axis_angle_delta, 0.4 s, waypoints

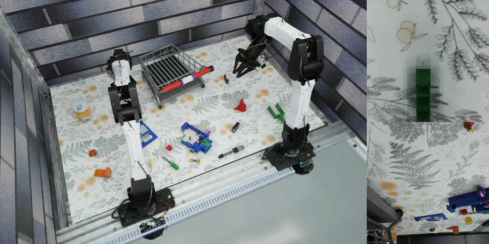R 343 -227 163, -5 56 -83, -100 -1 5, 28. L 554 238 16, 25 8 -97, 35 -94 2, 23. Camera -344 303 955, 55 -22 -81, -38 -92 0

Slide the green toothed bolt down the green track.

right gripper: 2.7
left position: -0.1 0.0 0.1; rotation: 0.27 0.49 0.83 0.6; gripper: 0.3
